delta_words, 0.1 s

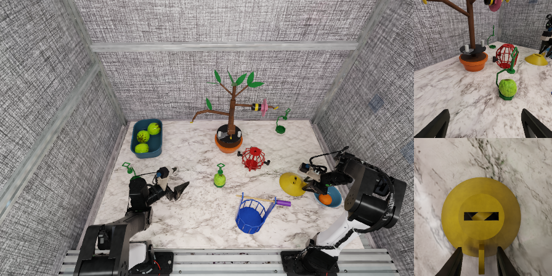R 447 846 426, -44 86 25, 46 -2 89, 41. L -118 738 409, 74 13 66, 67 0 -74, 83. Camera 887, -1 77 64, 100 1 0

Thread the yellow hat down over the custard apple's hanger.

R right 0 tipaway 0 close 5 L right 0 close 1
